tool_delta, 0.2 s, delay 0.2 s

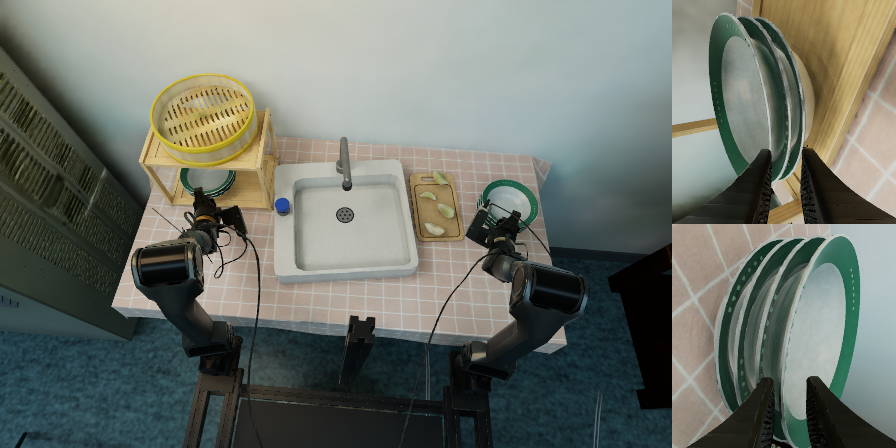R 463 931 486, 39 52 76, 24 -85 46, 17. L -333 927 547, -19 52 83, 15 85 -50, 15. Camera 1024, 1 89 46, 100 -1 0

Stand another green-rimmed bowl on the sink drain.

R500497504501500500483 L500500500500500500499
